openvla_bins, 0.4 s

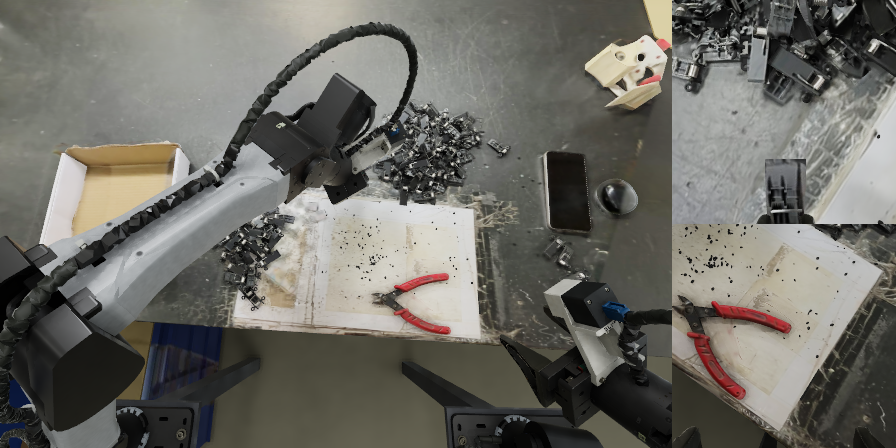R 245 131 380, -31 -29 91, 87 -47 15, 70. L 30 -93 550, 35 -6 94, 44 89 -10, 14. Camera 571, 0 -30 -95

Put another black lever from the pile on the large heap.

128 128 128 128 128 128 191 163 103 142 146 146 112 0
